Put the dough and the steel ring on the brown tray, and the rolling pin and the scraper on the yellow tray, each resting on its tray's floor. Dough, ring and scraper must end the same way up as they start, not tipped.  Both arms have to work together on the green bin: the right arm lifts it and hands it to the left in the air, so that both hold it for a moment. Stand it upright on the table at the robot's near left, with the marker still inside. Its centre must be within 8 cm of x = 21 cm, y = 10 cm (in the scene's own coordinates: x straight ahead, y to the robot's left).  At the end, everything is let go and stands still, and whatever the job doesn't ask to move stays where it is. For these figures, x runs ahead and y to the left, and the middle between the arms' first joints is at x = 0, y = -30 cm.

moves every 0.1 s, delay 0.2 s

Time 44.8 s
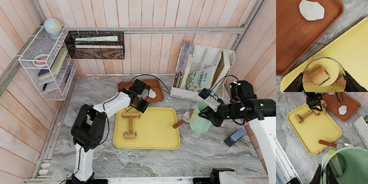C551 R566649340448577537560501580008 L506697387528588539580502440067

R462496488503489501493 L487498537501504498490
R462496489503489501493 L487499537501504498490
R461496490503489501493 L487500538501504497490
R460497492503489501493 L486501537501504497490
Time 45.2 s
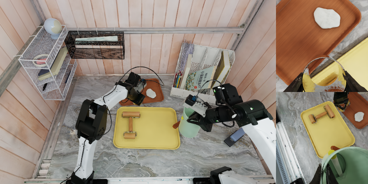C551 R553649333443578527545502589008 L501698400527588539580502440067

R459496493503489502493 L486503537501504498490
R458495493504489502493 L488510532501504498490
R458492493505489503493 L491517527501504498490
R456490494505489504493 L496524515500504498490
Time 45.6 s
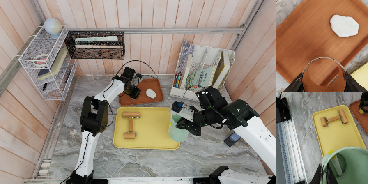C551 R540651327440579516529503596008 L495700413528587540580502440067

R457488495506489505493 L501523508500504497490
R468487499506493505493 L504513506502504497490
R472487500505494505493 L506507506504504496490
R475486500505495505493 L505505506504503496490
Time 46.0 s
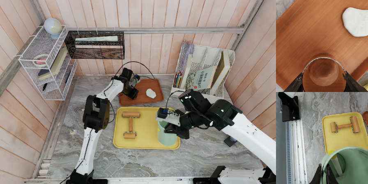C551 R526653322439579505513504599008 L492709416527589537579501439067

R474487499505494505493 L504506505503503496490
R476488499504494504493 L504503506503503497490
R483488501504497504493 L504501506503502497490
R484487502504497505493 L504501506502502497490
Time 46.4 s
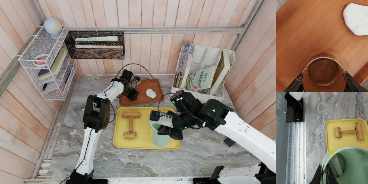C551 R520653320439579501506503600008 L492711416528588538579502438067

R486488501504497505493 L504501505502502497490
R485488501504497505493 L504501504502502497490
R484488500504496505493 L503500504502502497490
R484487500504496505493 L503500504502502497490
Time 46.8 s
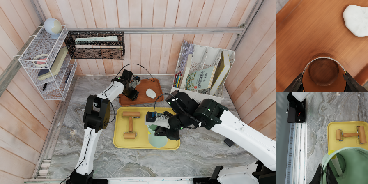C551 R517653320439579500504503600008 L492711417528588538579502438067

R484487500504496505493 L503501503501502497490
R486487501504497505493 L501501502
R489487502504498505493
R491487502504499505493
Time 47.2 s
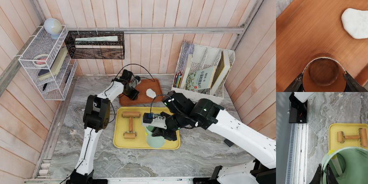C551 R514653319439579498501503600008 L494712417531587539578501437067

R492487503504499505493
R492487503504499505493
R493487503504499505493
R494489503504499504493
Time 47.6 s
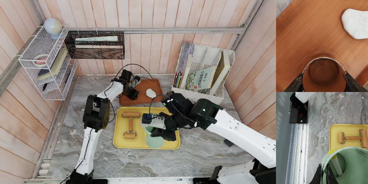C551 R514652319438579498500503600008 L493711418531587539578500437067

R496493502502499503493
R498497501
hold
hold
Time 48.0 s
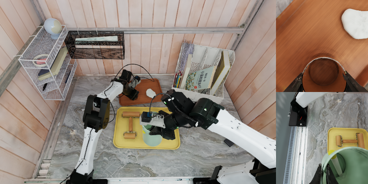C551 R512650320436577500500500600008 L493711418531587539578500437067

hold
hold
L500500500500500501525
L500500500500500501525
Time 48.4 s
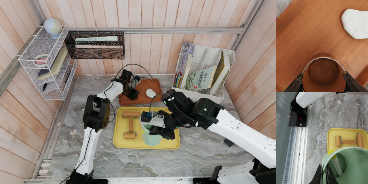C551 R512650320436576500499500600008 L493711418531587539578500437067

L500500500500500501522
hold
hold
hold
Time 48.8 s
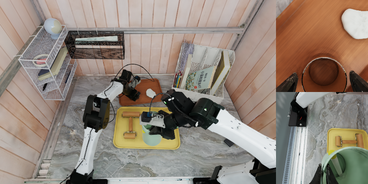C551 R512650320436576500499500600008 L493711418531587539578500437090

L499495500
L499490500
L500479501
L500468502
L501459498501501499500
L500455492501502499500
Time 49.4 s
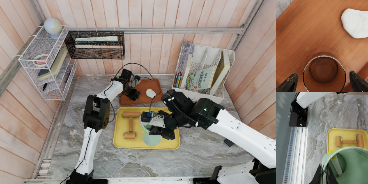C551 R512650320435576499499500600008 L493709418531587538578500437090

L501453483500505499493
L503444478502508497493
L505433475505510495491
L507428473506512494495
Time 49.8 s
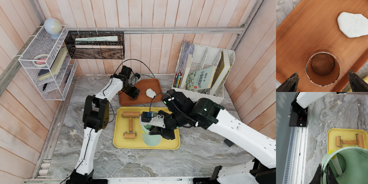C551 R512650320435576499499500600008 L493704416530589535576500435086

L507435469505513494491
L507445466503513495494
L506452463501514496491
L506453462501514496494
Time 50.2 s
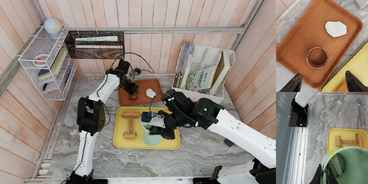C551 R512650320435576499499500600008 L494687410537586536570500428075

L506451462502514495491
L507449460502515494494
L507450458502515494493
L508452456502516494495
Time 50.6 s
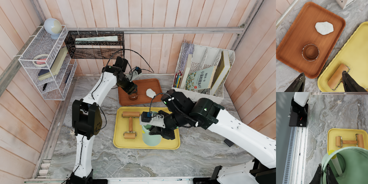C551 R512650320435576499499500600008 L494676402543585532561499421063

L508454455502516494494
L509454453502517494500
L510456451502518494495
L510458450503518494500
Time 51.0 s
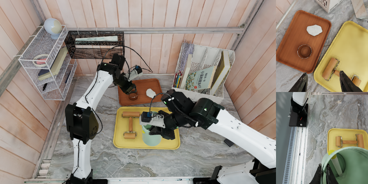C551 R512650320435576499499500600008 L495665392549583527550498413055

L510458449503519493500
L509459447503519493500
L509464445502520493500
L509468444502520493500
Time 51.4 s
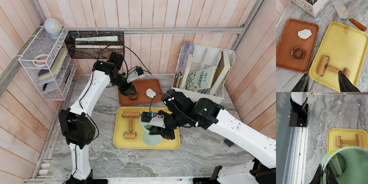C551 R512650320435576499499500600008 L497655379557580519534499406051

L511471443501519493500
L512472443501519493500
L516472444501517493500
L518475446501514494500
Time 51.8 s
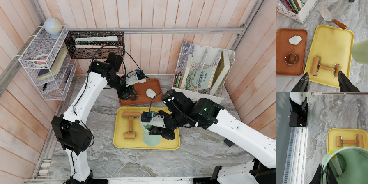C551 R512650320435576499499500600008 L499649368561578512519500402051

L514480458500510494500
L513483464500507495500
L513485470500504495500
L513486471500503496500
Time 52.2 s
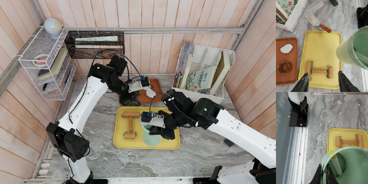C551 R512650320435576499499500600008 L504645356565576504506500400051

L513484474501503496500
L508484483501501496500
L506487487501500496500
L505488488501499497500
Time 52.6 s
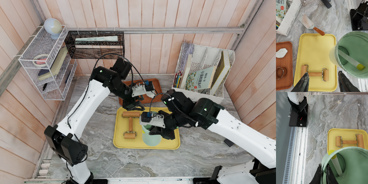C551 R512650320435576499499500600008 L508644349565576500501499400051

L506488486501499497500
L506487486502499497500
L506487487502499497500
L505487487502499497500
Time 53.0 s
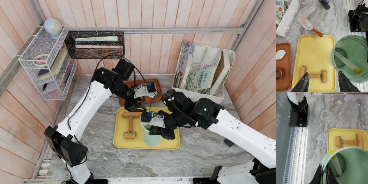C551 R512650320435576499499500600008 L510643347566576499501498400051

L503488490502499497500
L501489492502499497500
L499489493502499497500
L499489493502499497500
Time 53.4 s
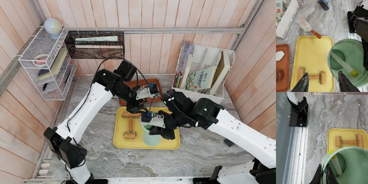C551 R512650320435576499499500600008 L512643345566575500501499400051

L499489493502499497500
L499488493502500497500
L499489494502500497500
L500493496
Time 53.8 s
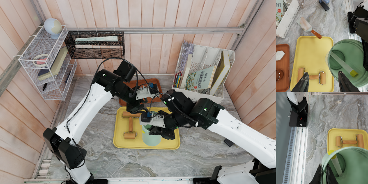C551 R512650320435576499499500600008 L512642345566575500502499400051

L501498498
L502501499
L502502500
hold
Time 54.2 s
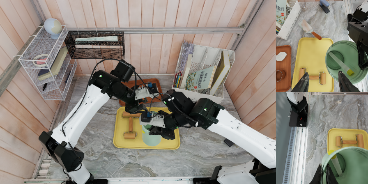C551 R512650320435576499499500600008 L511640344567574502502501400051

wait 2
L507506498
L512512496
L516516496
L515513499
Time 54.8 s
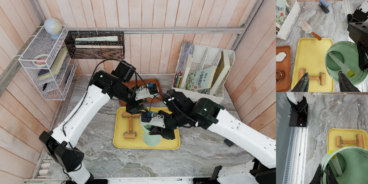C551 R512650320435576499499500600008 L512641343568574501501500400051

L512507503502499499500
L509504504503498499500
L505501505503498499500
L504503504503498500500
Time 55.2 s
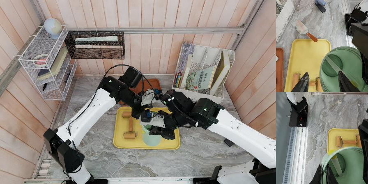C551 R512650320435576499499500600008 L518647341568573498499497400051

L504503504503498500500
L504503504503498500500
L504504504503498501500
L503503504503498501500
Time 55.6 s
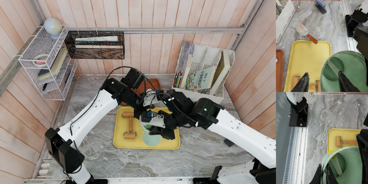C551 R512650320435576499499500600008 L520649341568573497500497400051

L502503504503498501500
L501502504503498501500
L499501505503498501500
L498499504503498501500
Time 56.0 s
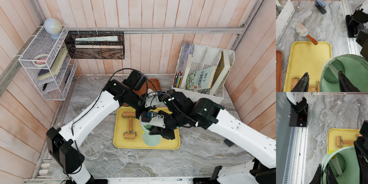C551 R512650320435576499499500600008 L521650341569573498500497400051

L498499504502498501500
L497499503
L497499503
L498499503502499501460
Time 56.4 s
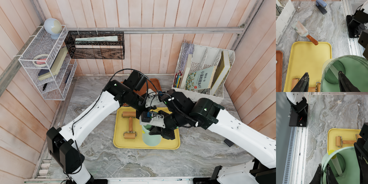C551 R512650319435576499499500600008 L522650341569573498500498400051

L498499502502499501460
L499498501501500500469
L498499502501500500488
L499500501501500500491
